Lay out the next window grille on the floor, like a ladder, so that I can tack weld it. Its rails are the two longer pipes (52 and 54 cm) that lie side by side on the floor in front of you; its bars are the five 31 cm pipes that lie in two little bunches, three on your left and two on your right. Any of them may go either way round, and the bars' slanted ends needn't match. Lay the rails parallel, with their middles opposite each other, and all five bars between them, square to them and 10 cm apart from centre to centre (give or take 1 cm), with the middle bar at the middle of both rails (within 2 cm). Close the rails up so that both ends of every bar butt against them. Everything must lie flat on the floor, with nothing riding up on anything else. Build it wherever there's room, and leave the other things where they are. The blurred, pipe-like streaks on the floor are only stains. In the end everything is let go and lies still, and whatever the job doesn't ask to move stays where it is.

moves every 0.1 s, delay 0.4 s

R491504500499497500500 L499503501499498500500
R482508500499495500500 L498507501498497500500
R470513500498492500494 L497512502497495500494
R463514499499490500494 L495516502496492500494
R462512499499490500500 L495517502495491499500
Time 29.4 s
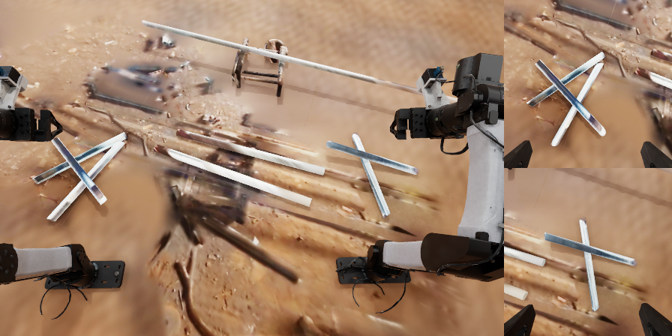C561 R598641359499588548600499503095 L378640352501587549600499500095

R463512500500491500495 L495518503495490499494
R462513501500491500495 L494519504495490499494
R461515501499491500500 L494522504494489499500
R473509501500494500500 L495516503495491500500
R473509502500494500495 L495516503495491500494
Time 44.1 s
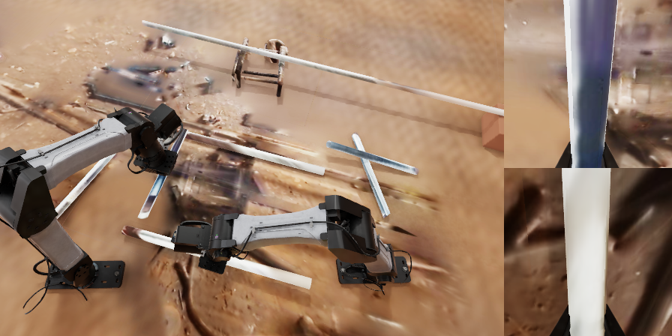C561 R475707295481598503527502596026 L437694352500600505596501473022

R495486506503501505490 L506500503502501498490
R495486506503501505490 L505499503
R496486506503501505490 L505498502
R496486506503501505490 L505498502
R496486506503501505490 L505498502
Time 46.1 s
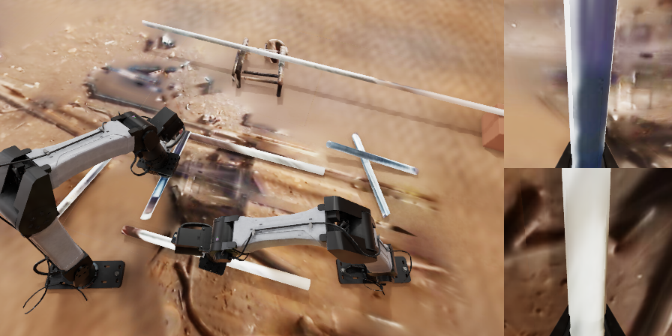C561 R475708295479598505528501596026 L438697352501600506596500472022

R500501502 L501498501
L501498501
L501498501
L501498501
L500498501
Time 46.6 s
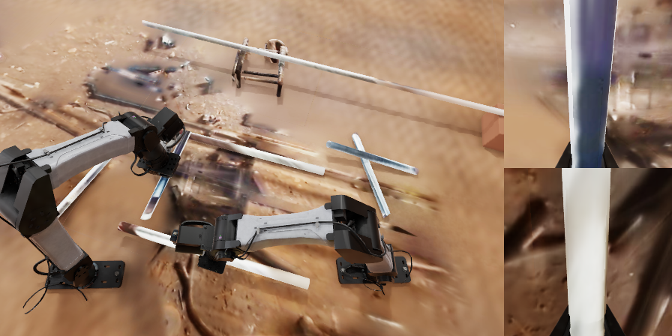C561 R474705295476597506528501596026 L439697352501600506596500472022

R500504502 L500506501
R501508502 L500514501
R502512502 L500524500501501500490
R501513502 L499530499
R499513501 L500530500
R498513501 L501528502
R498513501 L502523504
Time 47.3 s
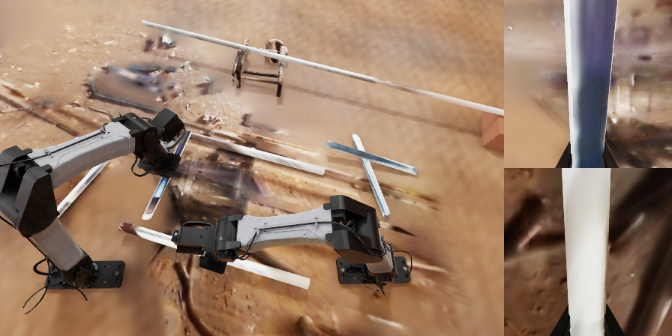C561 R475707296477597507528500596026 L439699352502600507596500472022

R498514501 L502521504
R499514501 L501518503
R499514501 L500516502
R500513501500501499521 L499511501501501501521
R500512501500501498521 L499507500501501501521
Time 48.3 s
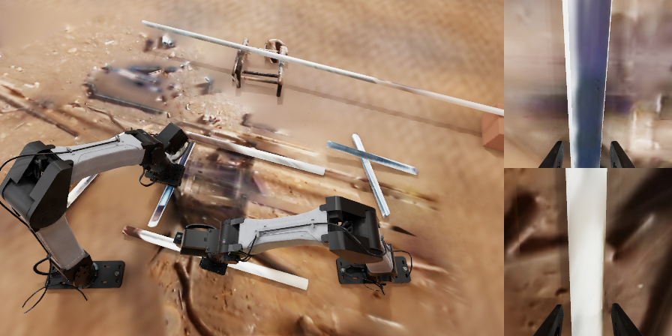C561 R474710296472596507527501596045 L440712353503600509596499471041

R506494500499500495500 L494498495
R510480502499503495500 L494492495
R512467505499505496500 L494486496
R514463506499507496500 L495482497
R524472513499514496500 L494471500
R535484520499521494500 L491463500
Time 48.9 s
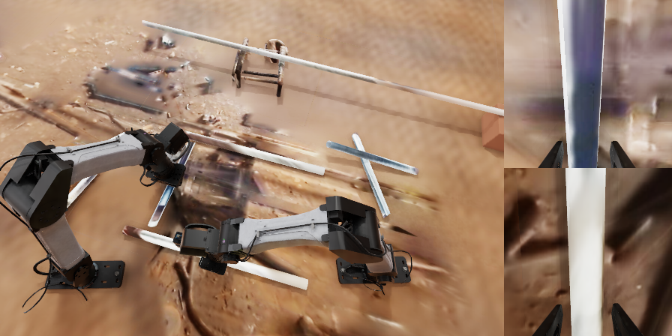C561 R474709296473596507527500596046 L440712353504600509595499470041

R544498525498526492500 L480462500500501501500
R548507527498528491500 L469466498500502501500
R547511526497529491500 L457476497499502502500
R546511525498529492500 L453483496498503502500
R544509525498530494500 L453492493497505502500
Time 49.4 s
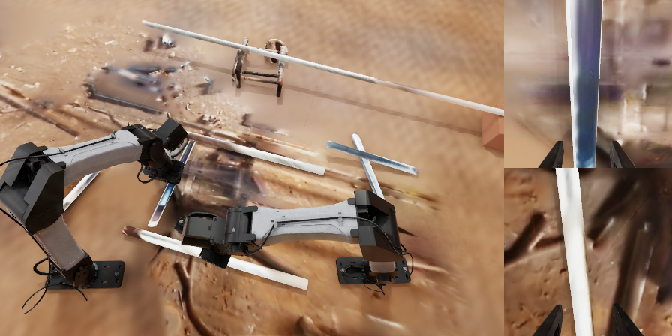C561 R478694299470595511539502592046 L440705352503600508595500470041

R544508524498530494500 L453498491496506502500
R544507525498530494500 L454500491497506502500
R544507524497530494500 L456500493498506501500
R545508524497530494500 L457499493498506500500
R546509523497529494500 L458499494498507500500
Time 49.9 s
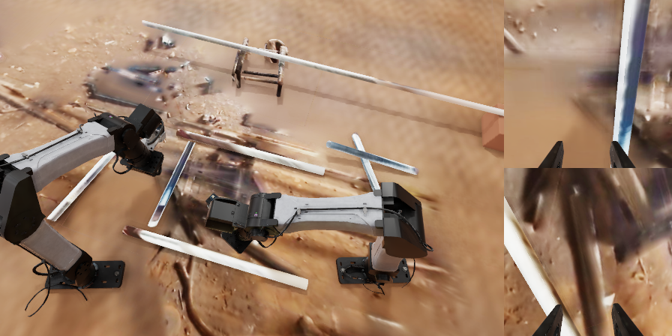C561 R493694309478596517567502574046 L425697355503599510595501468041

R546509522497529493500 L458499494498507500500
R546508521497529493500 L459499493498507500500
R546508521497529493500 L460499492498507500500
R547508521497529493500 L461499492498507499500
R547508520496529493500 L463500492498507499500
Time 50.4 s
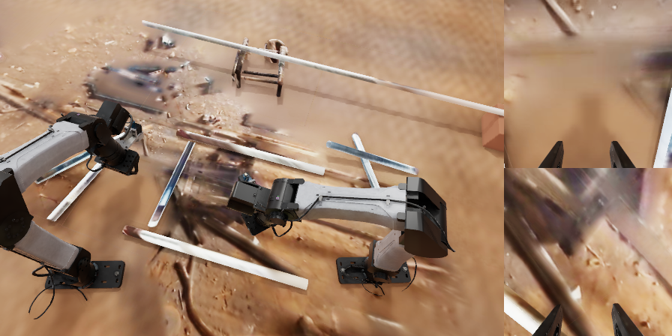C561 R507693319485597521589504546046 L408697356502600509594501465041

R547508519496528493500 L465500492498507499500
R547508518496528493500 L469500492498507499500
R548508517496528493500 L471501492498507499500
R548508517495528494500 L474501493498506499500
R547508517495528494500 L475502494498505498500
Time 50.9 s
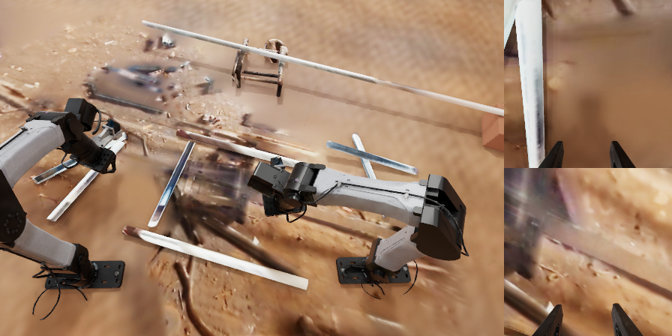C561 R521693328492597523599505512046 L391697357502600509592502461041

R547508516494527494500 L478503496498505498500
R545508514494527494500 L480504497498504498500
R545508512493527494500 L483506498498504498500
R545508511493527495500 L485507499499503498500
R545507511493527495500 L489508500499502498500
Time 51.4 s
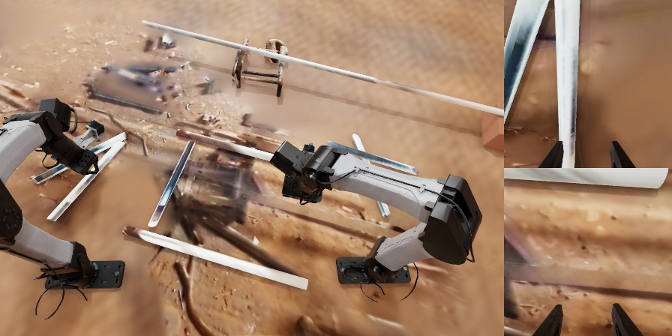C561 R536692338499597523597506477046 L379697356502600509590502456041

R544506511493526496500 L492509501
R542506511492526497500 L496510501
R540505511492526497500 L498510500
R538505512492526498500 L499509498
R535506513492526498500 L500508496
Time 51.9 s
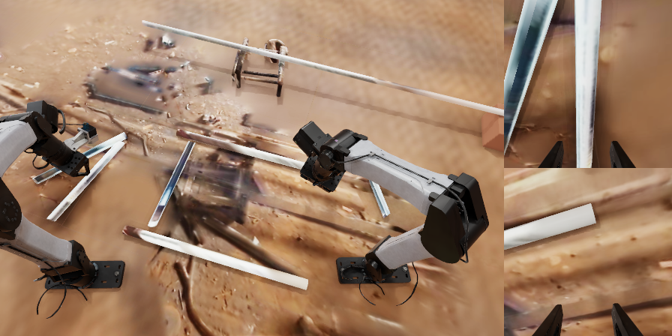C561 R552692347507598520583506444046 L372699356502600507588502453041

R536508512491527499500 L500508494498499497500
R535508512491527499500 L501508493497499497500
R535508512491527500500 L501508493497499497500
R534508511491526500500 L501507493497499498500
R534508510491526501500 L501507493497499497500
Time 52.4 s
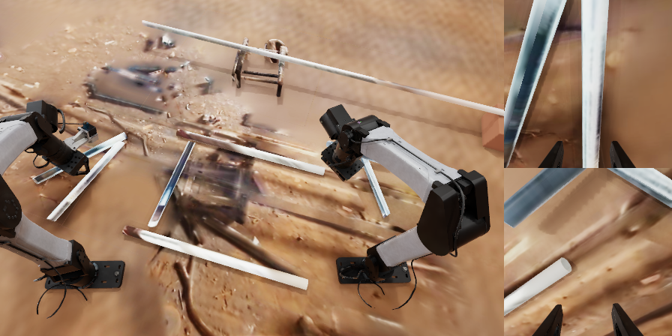C561 R567691356512598517559506420046 L372700357502600509587503451041

R534508510490526501500 L501507493497499497500
R533509510490527502500 L501507493497499498500
R532509510490527502500 L501507493497499498500
R530511507490525502500 L500507493497499498500
R527511505490523503500 L500507493497499498500
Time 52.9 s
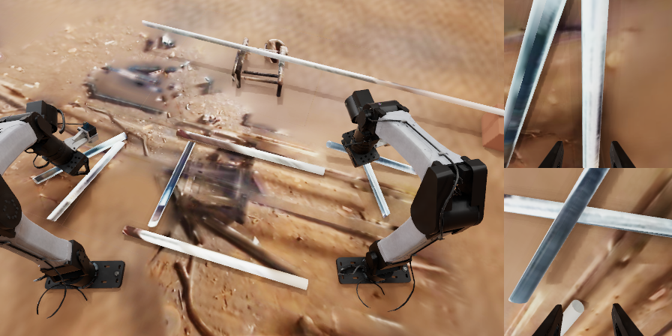C561 R584690366515598511525507404046 L372700357502600509587503451041

R517512498490517502500 L501507493497499498500
R514513496490515502500 L501508493497499498500
R511514495490514502500 L500507493497499498500
R511514496491512502500 L501507493497499498500
R511516495491511502500 L501507493497499498500
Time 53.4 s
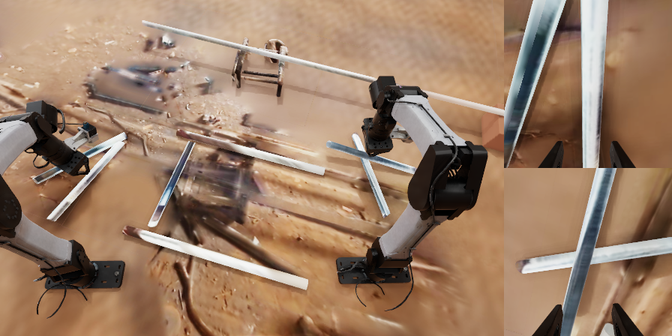C561 R595689373515599507498508400046 L372700357502600509587503451041

R508517494490509503500 L500507493497499498500
R507518495491508503500 L500507493497499498500
R505518494491507503500 L501507494497499498500
R503519492491506502500 L500507493497499498500
R501521492491504502500 L500507493497498498500
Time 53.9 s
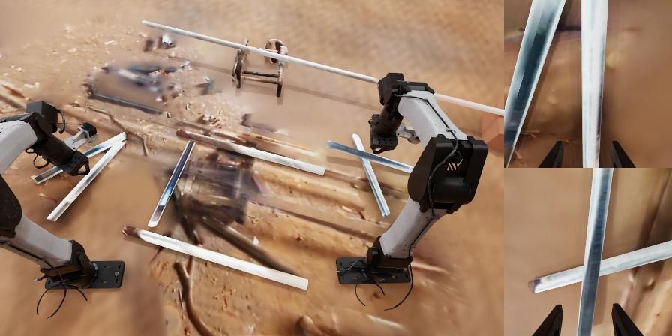C561 R600690376515599505484508402046 L372700357502600509587503451041

R500522492491503502500 L500507493497498498500
R501521492492503502500 L501507493497499498500
R501520491492503502500 L501507493497499498500
R500520490491503502500 L500507493497498498500
R500519489491503502500 L500507493497498498500
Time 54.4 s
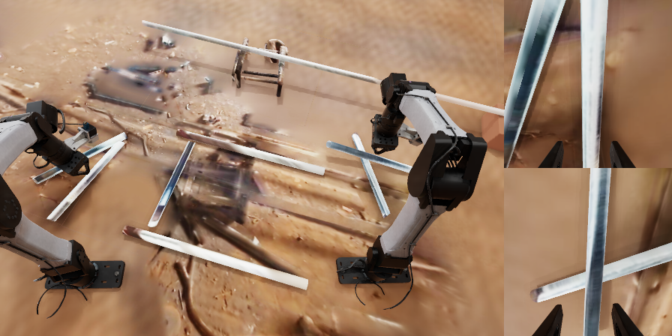C561 R602692377514599503479507402046 L372700357502600509587503451041

R500519488490502502500 L500507493497498498500
R500519488490502502500 L501507493497499498500
R500519488490502502500 L501507493497499498500
R500519488490502502500 L500506494497499498500
R500518488491502502500 L500505495498499498500
R500518488491502502500 L500505495498499498500
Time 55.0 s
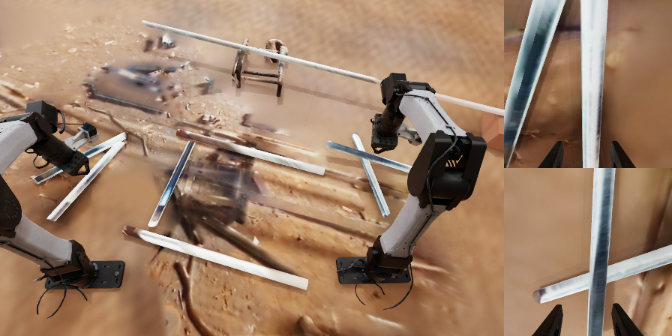C561 R602692378514599505478508403046 L372700357502600509587503451041

R499515489492502501500 L500505496498499498500
R499512490493502501500 L500505496498499498500
R499512490493502501500 L500505496498499498500
R499512490493501501500 L500504496498499498500
R499512490493501501500 L500504496
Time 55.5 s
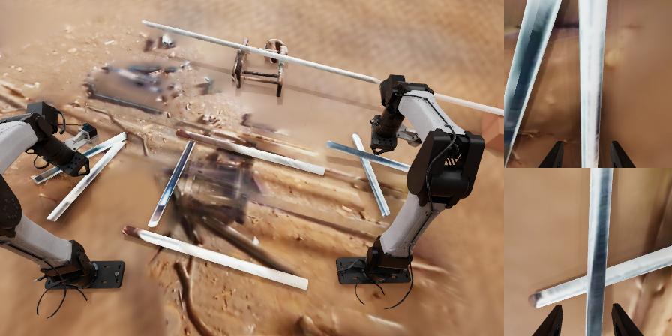C561 R602694377514599502478506403046 L372700357502600508587502451041

R499512490493501501500 L501504496
R499512490493501501500 L501503496
R499512490493501501500 L501503496
R499512490493501501500 L501503496
R499510490493501501500 L501503496
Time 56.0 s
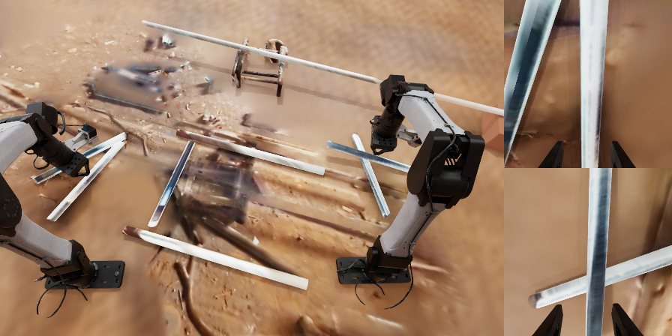C561 R602694377514599502477506403046 L371701357502600508587502452041

R499505492495501501500 L501503496
R500501494497501501500 L501503496
R500500496 L501502497
R500499497 L501502498
R501500497 L501501499
R501499497
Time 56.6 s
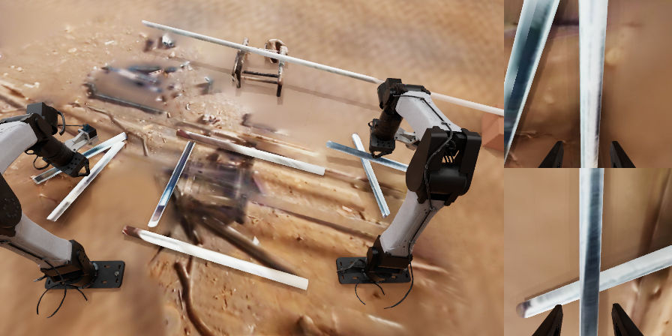C561 R602697375513599498477501403046 L371701356503600508588501452041

R501500497
R500500497
R500499497
R500499497
R500500497
R500499497
R500500497
R500507497 L501508498
R500514497498501500500 L501515497
R501513498 L501514498
R501514502 L500514502
R501513504 L498512507503500501500
R501513504 L498513506503500501500
